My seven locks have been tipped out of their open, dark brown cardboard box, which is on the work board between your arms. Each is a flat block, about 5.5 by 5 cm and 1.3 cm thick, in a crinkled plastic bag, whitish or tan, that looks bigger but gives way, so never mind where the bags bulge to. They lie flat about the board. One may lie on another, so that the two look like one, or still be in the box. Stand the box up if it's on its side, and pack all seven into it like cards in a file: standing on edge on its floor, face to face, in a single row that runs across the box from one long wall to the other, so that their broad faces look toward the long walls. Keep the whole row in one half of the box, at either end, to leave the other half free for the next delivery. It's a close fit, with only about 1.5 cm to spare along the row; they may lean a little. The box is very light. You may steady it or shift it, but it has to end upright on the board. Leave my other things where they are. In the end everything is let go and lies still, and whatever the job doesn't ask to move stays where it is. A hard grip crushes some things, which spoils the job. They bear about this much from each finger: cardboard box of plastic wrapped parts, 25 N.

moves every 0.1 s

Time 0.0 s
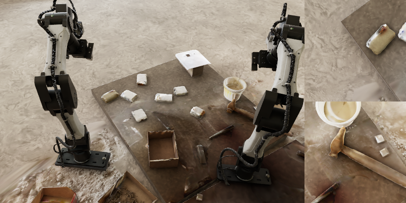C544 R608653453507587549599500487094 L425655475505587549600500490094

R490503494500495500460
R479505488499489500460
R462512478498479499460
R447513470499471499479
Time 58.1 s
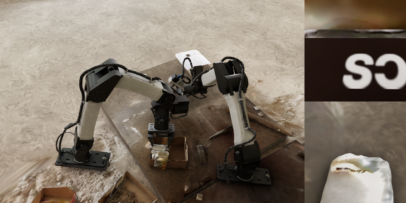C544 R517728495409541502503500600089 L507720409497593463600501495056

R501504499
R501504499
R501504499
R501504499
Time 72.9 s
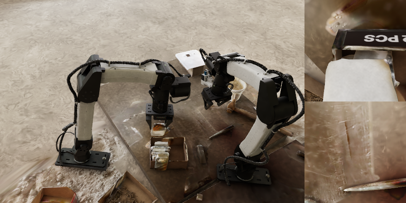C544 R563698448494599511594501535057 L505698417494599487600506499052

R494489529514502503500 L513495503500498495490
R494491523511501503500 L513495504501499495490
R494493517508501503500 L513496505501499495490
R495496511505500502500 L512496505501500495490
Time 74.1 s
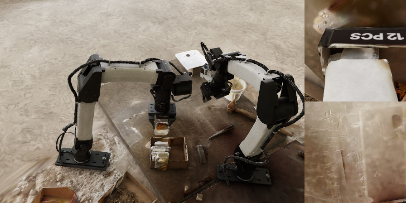C544 R562695456492597523594499534057 L508697417498599487600502500052

R499501498
R499501497
R499501498
R500501498 L500501500497500500490
R500502498 L500503500494500500490
R500502498 L501505498488501500490
R500502498 L501507496483502500490
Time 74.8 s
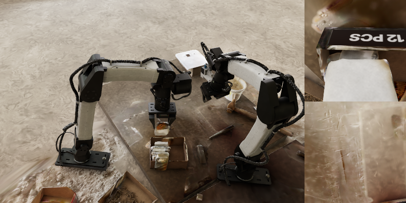C544 R562695456492597523594499534057 L508698418498598481600502502052

R500502498 L501509494481503500490
R500502498 L500510492481503500490
R500501498 L498513490485504499490
R500501498 L496516489488504499490
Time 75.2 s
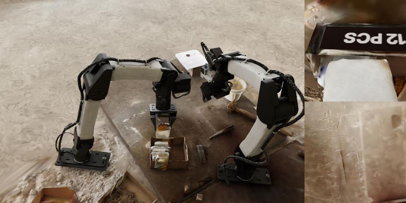C544 R562695456492597523594499534057 L509702419499594467600502502052

R500501498 L494523490491503500490
R500501498 L493529491494503501490
R500501498 L494523493495502501490
R500501498 L496521493497502500490
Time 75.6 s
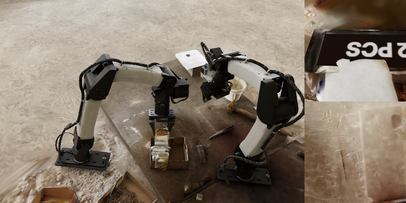C544 R562695456492597523594499534057 L508708418498593463600502501052

R500501498 L496519493497502499490
R501501498 L495520493497501500490
R501501499 L495516492497501501490
L496513492497501501490
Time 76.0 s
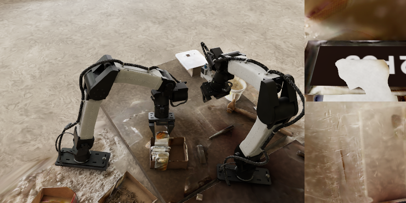C544 R562695455492597523594499534057 L508712418500593464600501501052

L495513490497501501490
L493514489497501502490
L493514489497501502490
L494511488497501502490
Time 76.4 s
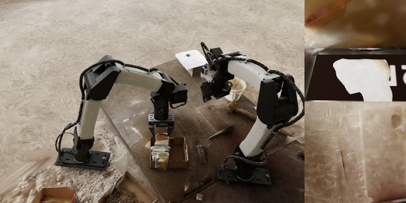C544 R562695455492597523594499534057 L508715417500593464600500501052

L495510487497501502490
L494508487497501503490
L493507488497501503490
L493507489497500503490
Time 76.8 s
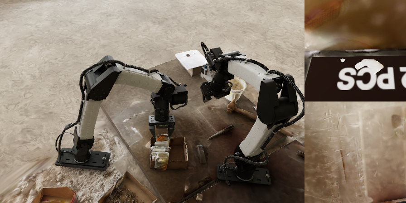C544 R562695455492597523594499534057 L509716417501593464600499500052

L492506489496500503490
L492506489496500503490
L492505489496500504490
L493504491497500503490
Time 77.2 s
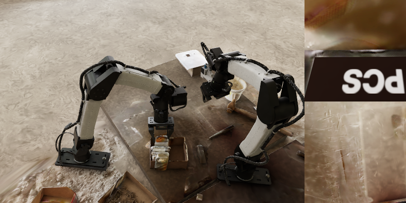C544 R562695455492597523594499534057 L508717415500593462600500500052

L496502494
L497501497
L498500499
hold
hold
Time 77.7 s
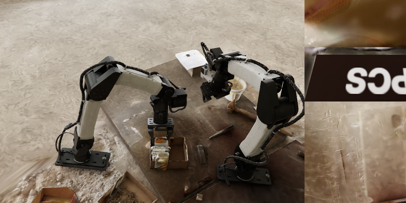C544 R562695455492597523594499534057 L507717414499592461600501500052

L499500501500500500514
L499500502500500500506
L499500502
L499501503
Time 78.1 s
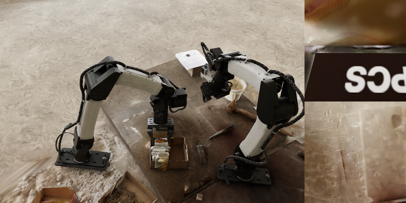C544 R562695455492597523594499534057 L507717414499592461600501500058

L499501503
L499501503
L499496504502500499500
L499491505502500497500
L500481506504500495500
L500471506505500492500
L503456506510500492500
L504446506515500495500
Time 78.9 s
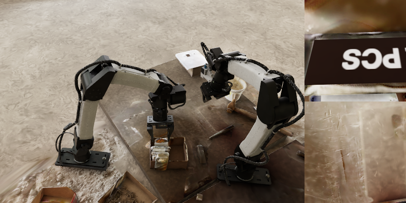C544 R562695455492597523594499534057 L508711414504593463600496501058

L506438506522499500500
L507434504527499504500
L501441505526498507500
L494451509524497509500
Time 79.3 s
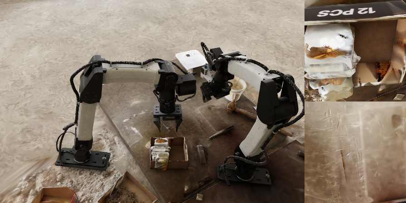C544 R562695455492597523594499534057 L515693412506598482600494497058

L487474512518496510500
L486491513512496509500
L488499512508497507500
L493498511507498504500
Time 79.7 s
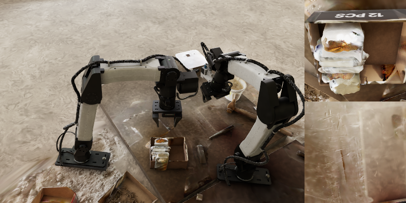C544 R562695455492597523594500534057 L512689413500599489600500499058

L496498510506499503500
L497498509506499502500
L499497508505500501500
L501496505503500500500
